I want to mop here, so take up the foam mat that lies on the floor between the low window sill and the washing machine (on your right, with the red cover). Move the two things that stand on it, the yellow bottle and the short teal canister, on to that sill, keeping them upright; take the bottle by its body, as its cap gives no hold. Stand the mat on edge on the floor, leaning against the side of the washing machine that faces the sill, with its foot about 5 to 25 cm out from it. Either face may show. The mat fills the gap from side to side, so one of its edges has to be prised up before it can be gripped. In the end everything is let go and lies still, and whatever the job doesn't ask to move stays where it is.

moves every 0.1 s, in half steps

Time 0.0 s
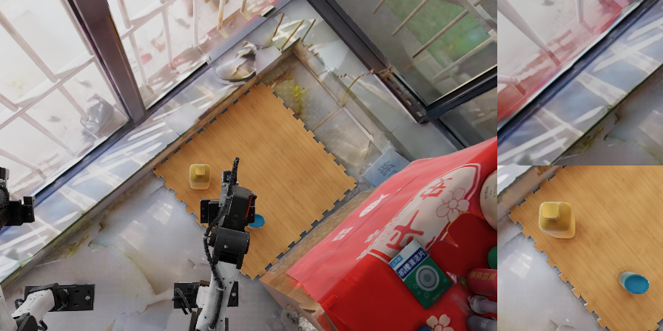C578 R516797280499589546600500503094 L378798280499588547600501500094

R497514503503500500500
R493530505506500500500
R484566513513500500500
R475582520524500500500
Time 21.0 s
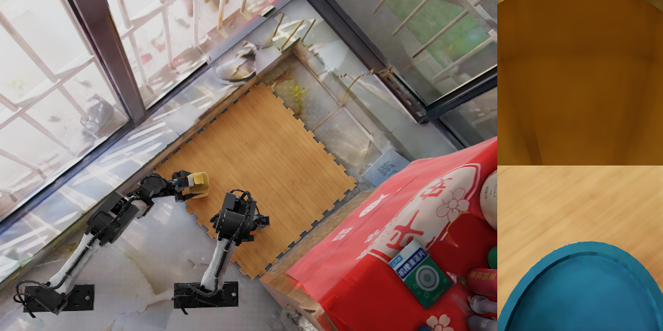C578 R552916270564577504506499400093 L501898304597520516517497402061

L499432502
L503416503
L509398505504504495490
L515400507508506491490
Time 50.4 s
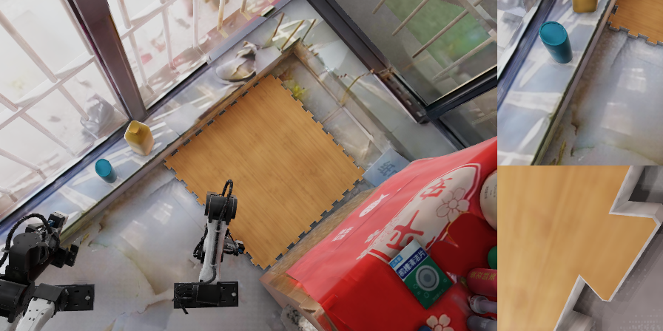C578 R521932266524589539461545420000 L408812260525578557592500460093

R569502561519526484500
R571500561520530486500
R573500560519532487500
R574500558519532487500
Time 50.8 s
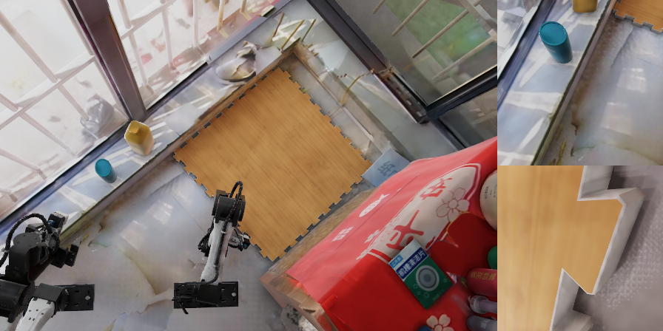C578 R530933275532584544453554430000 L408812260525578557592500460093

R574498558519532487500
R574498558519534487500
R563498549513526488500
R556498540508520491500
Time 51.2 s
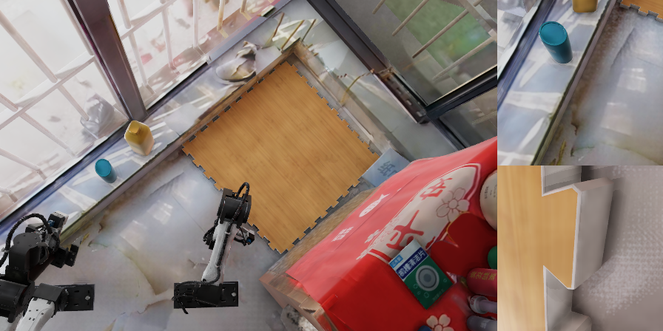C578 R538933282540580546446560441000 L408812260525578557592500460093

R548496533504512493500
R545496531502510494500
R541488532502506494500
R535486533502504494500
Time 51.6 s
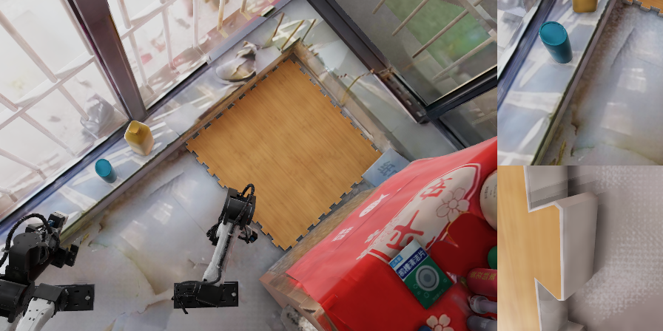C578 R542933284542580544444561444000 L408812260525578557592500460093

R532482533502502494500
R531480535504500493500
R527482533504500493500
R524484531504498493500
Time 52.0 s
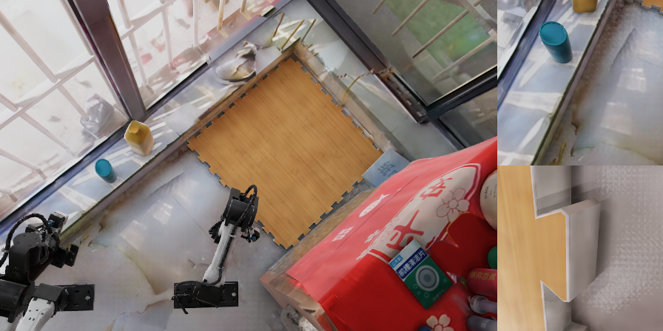C578 R544933284542580542443560444000 L408812260525578557592500460094

R519484530504498493500
R519484530505498491500
R519484530507500492500
R519484530507500492500
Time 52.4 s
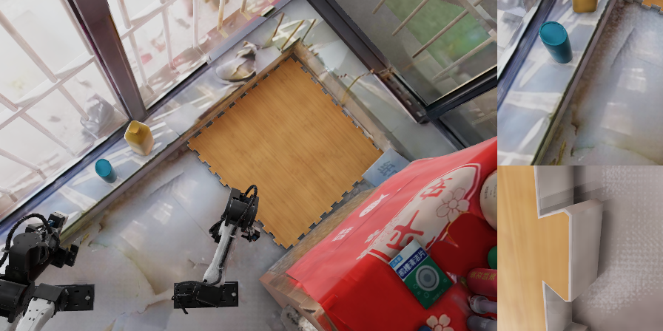C578 R544933285542580542443559443000 L408812260525578557592500460094

R518486528507500492500
R518486526507500492500
R516486524508500494500
R516486524508502494500
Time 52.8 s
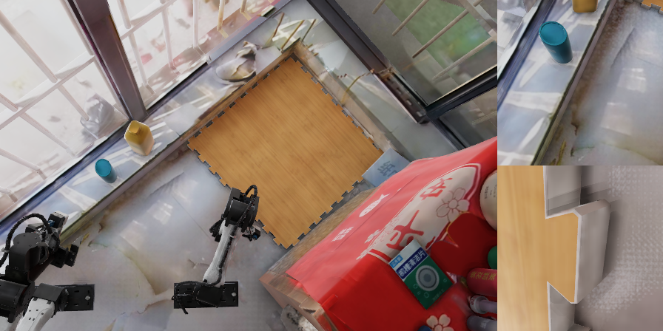C578 R544933285542581542444559441000 L408812260525578557592500460094

R515486523508502494500
R515486523510502495500
R515486523510502495500
R515486523510502495500
R515486523510502495500
R515486523510504495500
R515486523510504495500
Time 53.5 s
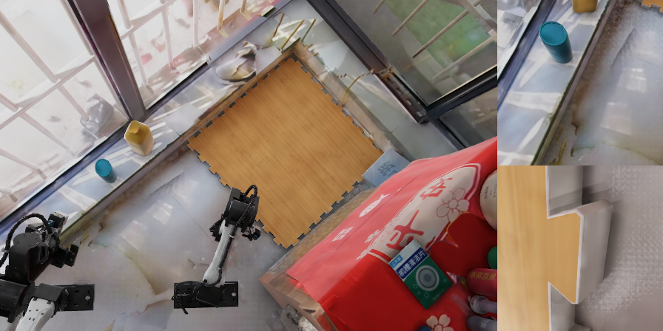C578 R544933285542581541445559441000 L408812260525578557592500460094

R515486523510504495500
R515484523511504494500
R511482520511504494500
R510478519511504494500
R511470518511504494500
R511464518511504494500
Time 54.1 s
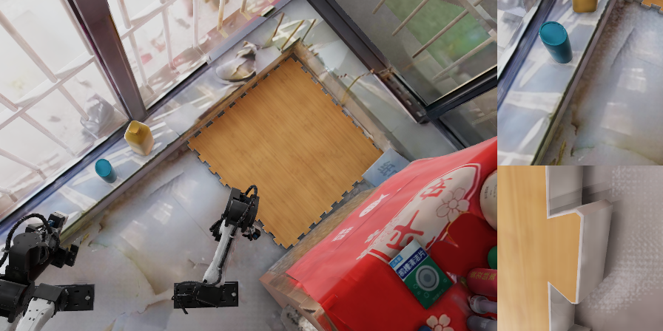C578 R544933285541581541444558441000 L408812260525578557592500460094

R513456519511504494500
R513452516511504494500
R514450515511504494500
R515450513509506492500
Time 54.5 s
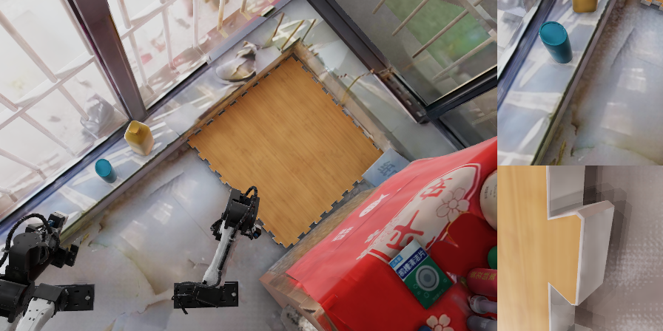C578 R544929286540582542444558440000 L408812260525578557592500460094

R516460512511506491500
R516470509509506489500
R516476509509506489500
R516478509509506489500
R516476509509506489500
R516476509509506489500
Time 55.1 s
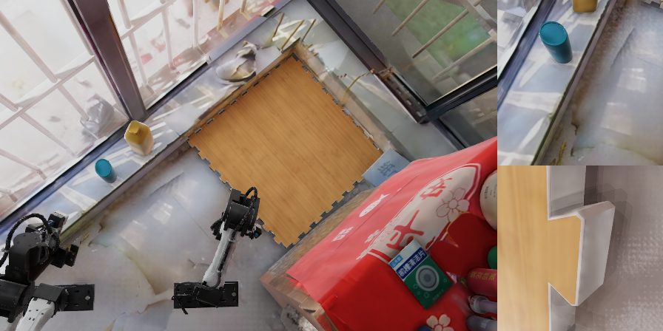C578 R544927287540582542444558441000 L408812260525578557592500460094

R516478509509506489500
R516480509508506491500
R516484509508506491500
R515486510508506494500
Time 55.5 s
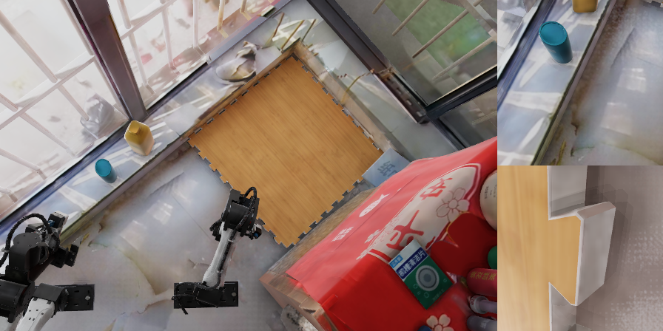C578 R544926287541581543445559441000 L408812260525578557592500460094

R513488509507506495500
R513488509507504495500
R513490509507504495500
R513490509507504495500
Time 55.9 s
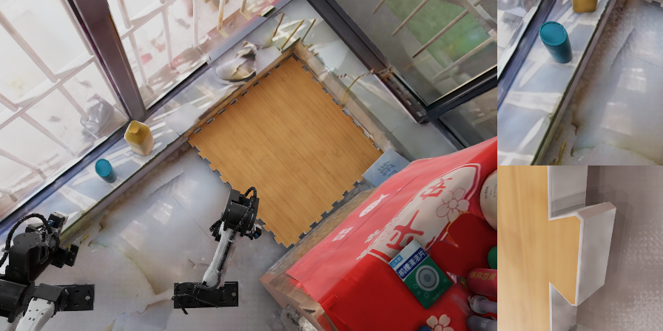C578 R544926287541580543445560442000 L408812260525578557592500460094

R513490509505504497500
R513490509505504497500
R513490509505504497500
R513492509505504497500
R513490509505504497500
R513492509505504497500
R513490509505504497500
R512486508501492490510
R509482505497478485510
R509472502494466479517
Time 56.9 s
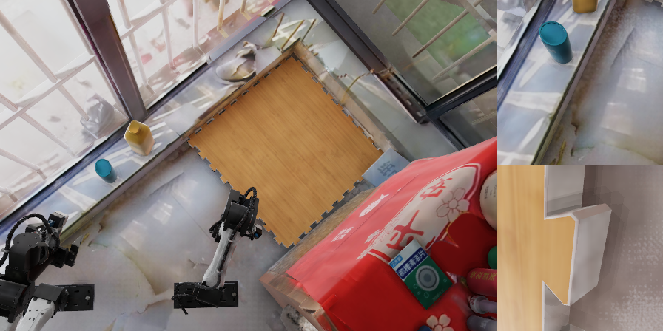C578 R543925285541580543450560437010 L408812260525578557592500460094

R512464505495456478510
R516460503497450476515
R517460504497446476510
R519458506499442473515
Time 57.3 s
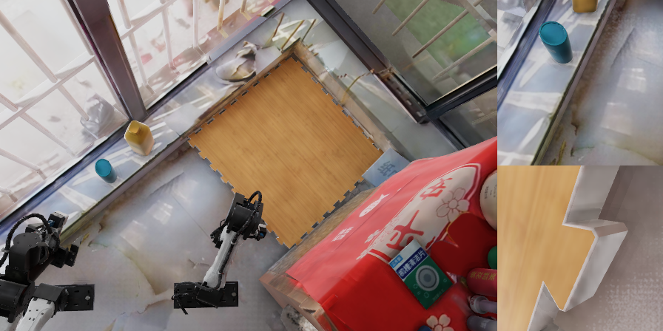C578 R544921282538579547472559424029 L408812260525578557592500460094

R519454511502438473511
R522452514506432471515
R527450518511428472510
R529450522515428471514
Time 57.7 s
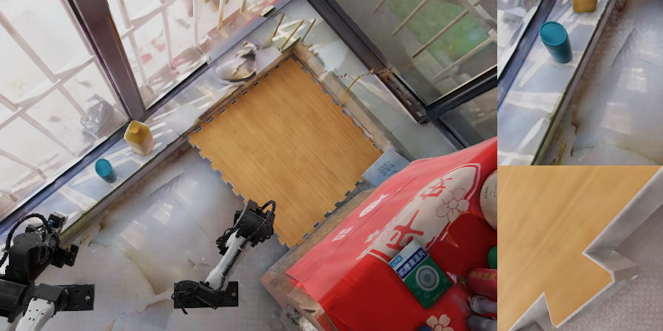C578 R546917279530578555501558418047 L408812260525578557592500460094

R530446526518426470509
R528438535520428470511
R526430543525430471507
R526432543525434474510
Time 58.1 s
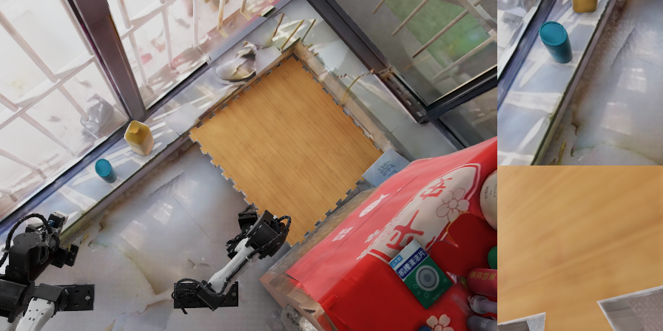C578 R550910280519572567533559427061 L408812260525578557592500460094

R527440536522436477507
R527448533523438483508
R525452535523438485505
R514462530525452490509
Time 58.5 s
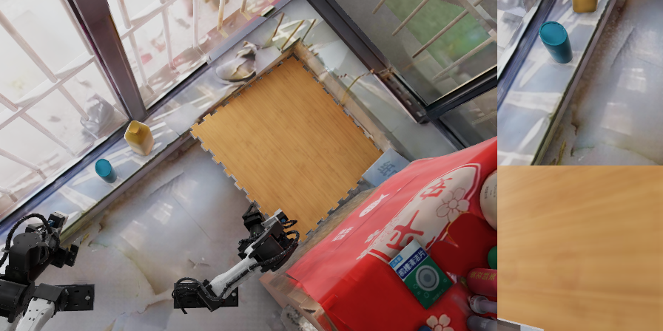C578 R553905281506567574555559441072 L408812260525578557592500460094

R503466527526464494507
R499458528531474495508
R498448530532478496505
R498438530534480497506
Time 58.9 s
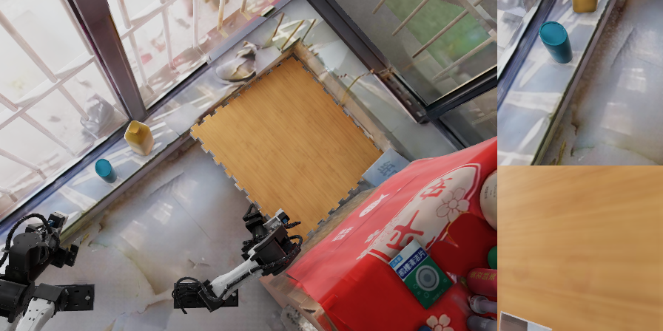C578 R554903281503564577558561447082 L408812260525578557592500460094

R498428530535482496500
R500422531535484496500
R501422530534488497500
R506420529533496505500
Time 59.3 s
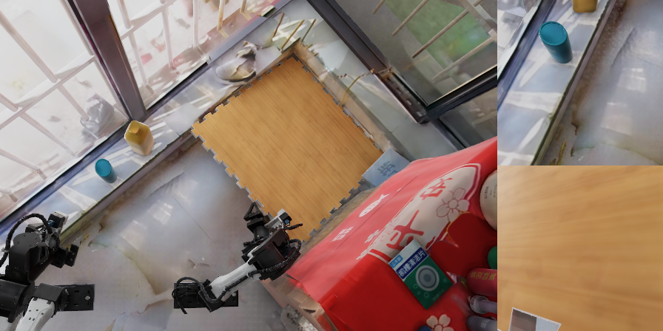C578 R555896282504558581559564451084 L408812260525578557592500460094

R512416529531504510500
R519412530528518519500
R523412528526528528500
R528416526524536534500
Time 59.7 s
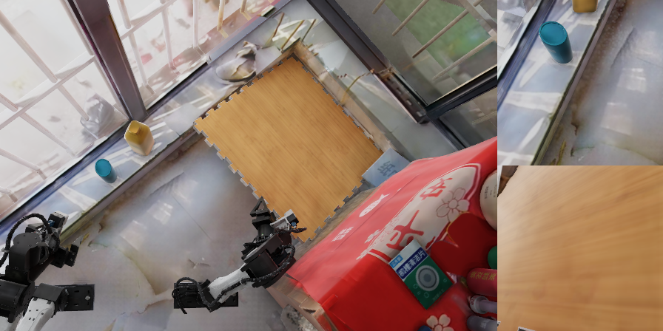C578 R559885284512551585551571451084 L408812260525578557592500460094

R526426525519542540500
R519444521516544546495
R510462516513544553495
R505482510512548560490
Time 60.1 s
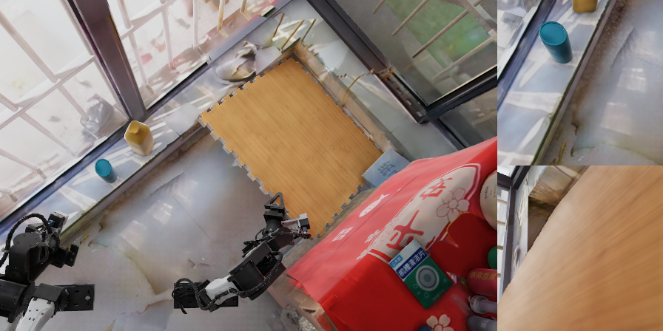C578 R571868287536541584528581449078 L408812260525578557592500460094

R503494508511550564492
R506504508514554567485
R509512508515558568489
R511516509518564565482
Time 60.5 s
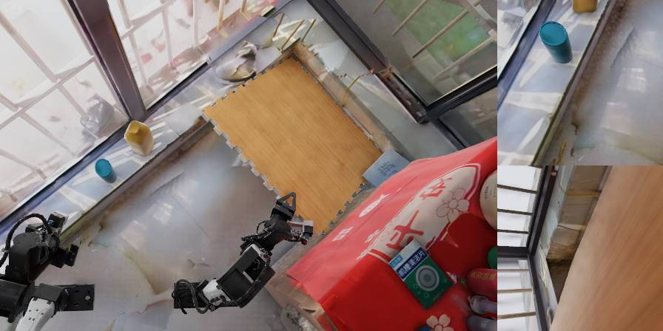C578 R578859288556538573495590456060 L408812260525578557592500460094

R512518508519568564487
R496534505513546553477
R482550500505522541483
R470564495497504534478
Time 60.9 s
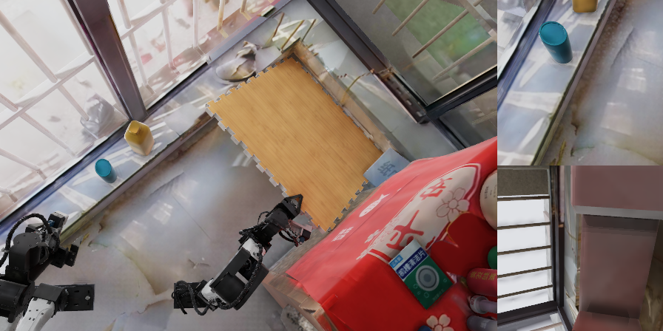C578 R582856288570538561473592472031 L408812260525578557592500460094

R463568497491494529486
R459566499489490525481
R454566498489486525487
R454560498489486525482
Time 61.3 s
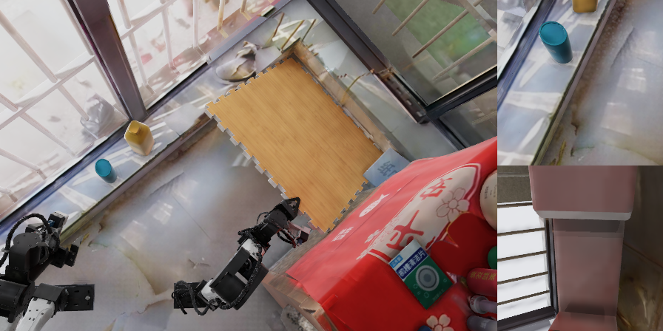C578 R580858286570542558470591471015 L408812260525578557592500460094

R457548500492486522485
R461538506496486520486
R465530510498486517487
R467528511500486516488
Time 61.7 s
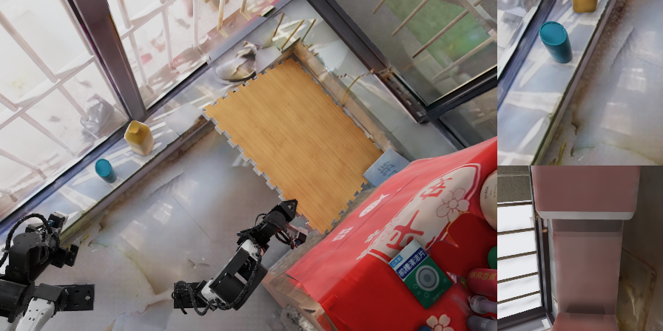C578 R579860285569545557468589469012 L408812260525578557592500460094

R468526512500486516490
R468526512500486516490
R471526512500486516490
R471524512501488514490
R473522513501488514490
R475518513501488511490
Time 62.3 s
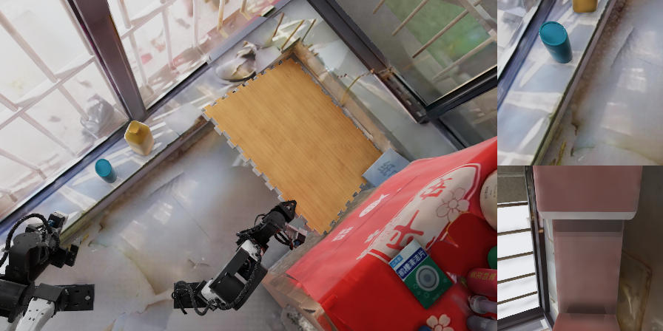C578 R578861285568546557466589469012 L408812260525578557592500460094

R478516513501488511490
R478516513501488511490
R478514513501488508490
R481514513501490508490
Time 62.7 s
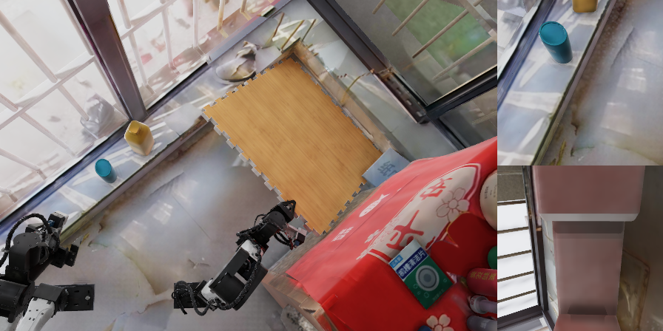C578 R578862285567547558465588468012 L408812260525578557592500460094

R482512511501490508490
R487508510500492506490
R488506511502494504490
R491504508502494504490
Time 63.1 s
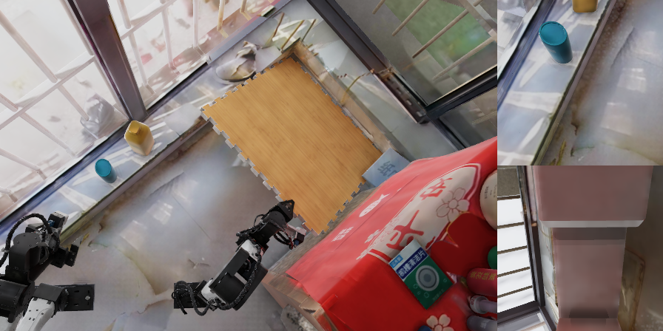C578 R577863285565549559464587468012 L408812260525578557592500460094

R493502508
R495502506
R496502505
R496502505
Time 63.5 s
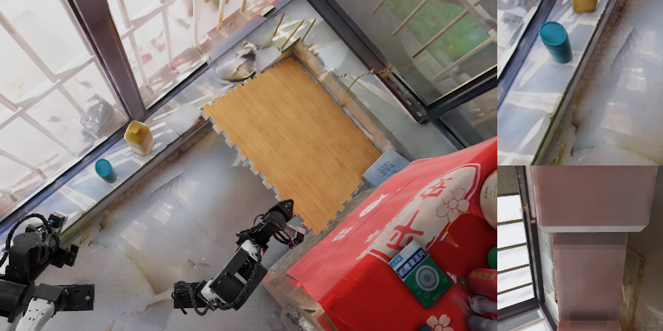C578 R576863286564549560464587467012 L408812260525578557592500460094

R497502503
hold
hold
hold
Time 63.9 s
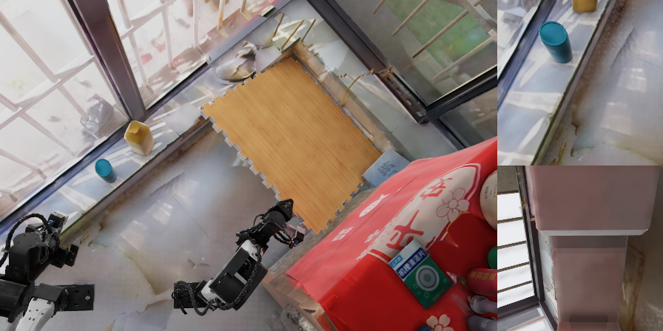C578 R576863286563549560464587467012 L408812260525578557592500460094

hold
hold
R496494499497498495490
R490488499495498490490
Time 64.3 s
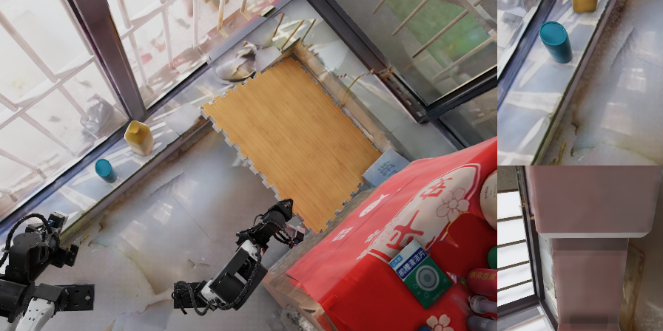C578 R576863286563549561463587467012 L408812260525578557592500460094

R479474497492494482490
R471458497488490474490
R468442494484486463490
R471430491478484455490
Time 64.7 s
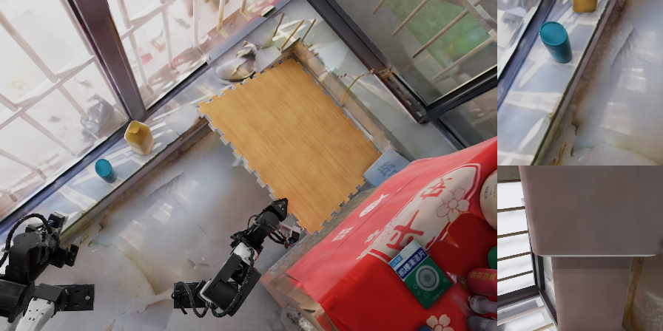C578 R571861286562547563466588467013 L408812260525578557592500460094

R475424489476484448490
R480422486473484445490
R489422482473488442490
R496422480471490441490
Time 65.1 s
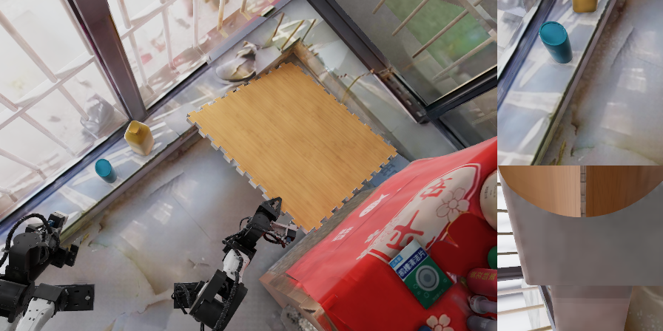C578 R564852286562542566485589458012 L408812260525578557592500460094

R505422473471492441490
R514422465474496441490
R522424456474498441490
R533424449474504441490
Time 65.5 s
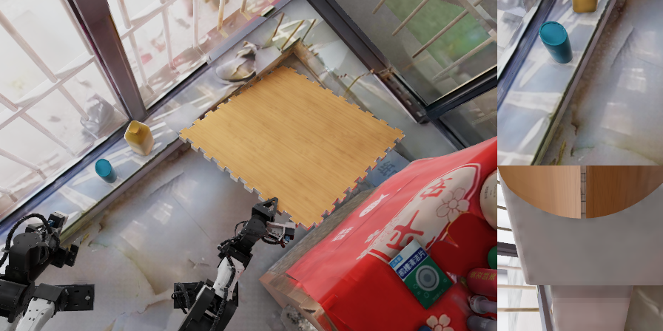C578 R560843285560536571509586449012 L408812260525578557592500460094

R544424443474508438490
R551424438474512438490
R559428432475516437490
R563430430475518437490
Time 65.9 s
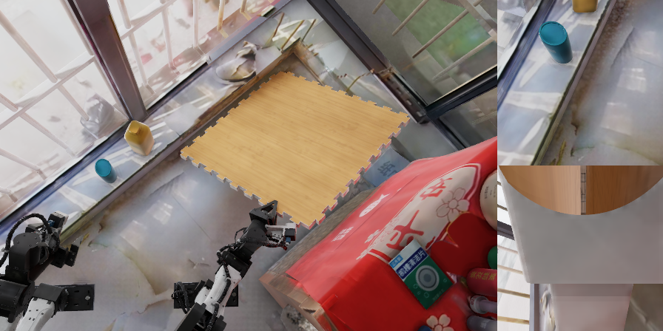C578 R559837282558531575529579445012 L408812260525578557592500460094

R567434428475522434490
R569434425475524434490
R572438422474526433490
R576440420475528431490
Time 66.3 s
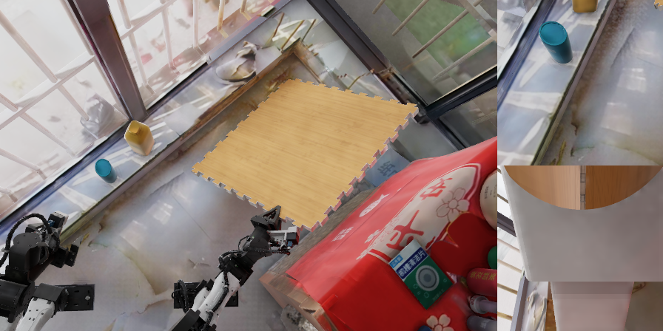C578 R562833277559525577545569443013 L408812260525578557592500460094

R579446417473530430490
R582450417472532428490
R586454413472534428490
R588456410472536428490
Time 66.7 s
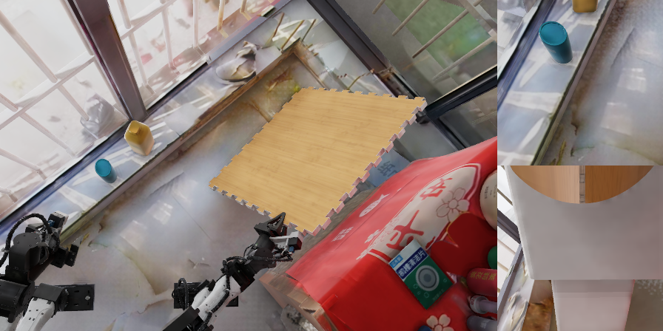C578 R566832272560519577558556441012 L408812260525578557592500460094

R588462410472538431490
R586466415474536435490
R579468423474536441490
R575470425474536444490
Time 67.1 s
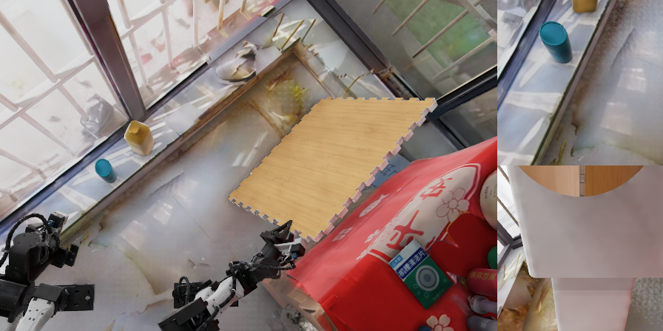C578 R571832266562514577566544439012 L408812260525578557592500460094

R570468428476538448490
R568470430479540451490
R566470433479540453490
R563468433478540452490
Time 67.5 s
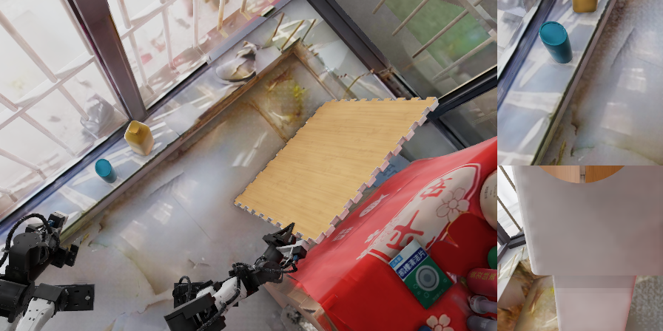C578 R573833265562513577568541439012 L408812260525578557592500460094

R560466436477542454490
R558464439477542454490
R558464439477542454490
R558464439478542455490
